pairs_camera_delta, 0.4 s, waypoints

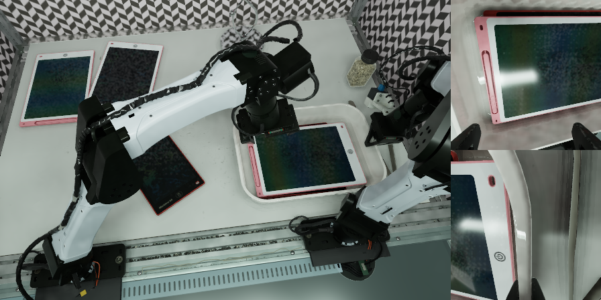R 370 -19 736, -23 46 86, 97 0 25, 7. L 101 -33 651, 25 39 89, 96 -22 -17, 75. Camera 704, 0 -46 -89

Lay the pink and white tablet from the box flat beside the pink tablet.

R: position x=-4 y=+19 z=+0 rotation rx=-4.0 ry=-0.8 rz=+0.4 grip=-7 | L: position x=-9 y=+12 z=+12 rotation rx=-1.3 ry=-3.8 rz=+2.1 grip=+1
